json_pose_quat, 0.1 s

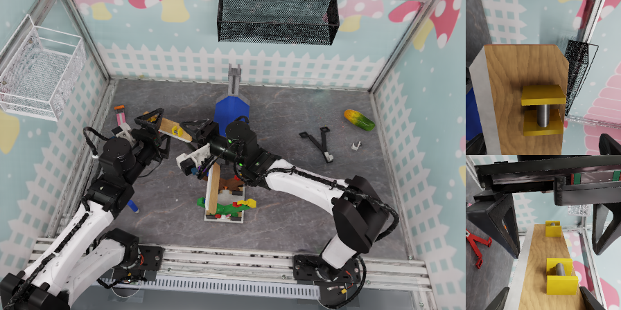R 288 133 284, 41 90 -13, 21 4 98, 56. L 307 197 290, 93 -34 -12, 15 6 99, 93. Camera -145 -12 944, 49 2 -87, 6 -100 1
{"right": {"position": [0.288, 0.133, 0.284], "rotation": [0.084, 0.224, 0.718, 0.654], "gripper": 0.056}, "left": {"position": [0.307, 0.197, 0.290], "rotation": [0.563, 0.589, 0.461, 0.352], "gripper": 0.093}}

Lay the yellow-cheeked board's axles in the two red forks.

{"right": {"position": [0.291, 0.132, 0.289], "rotation": [-0.051, 0.366, 0.657, 0.658], "gripper": 0.015}, "left": {"position": [0.308, 0.197, 0.286], "rotation": [0.556, 0.594, 0.464, 0.349]}}
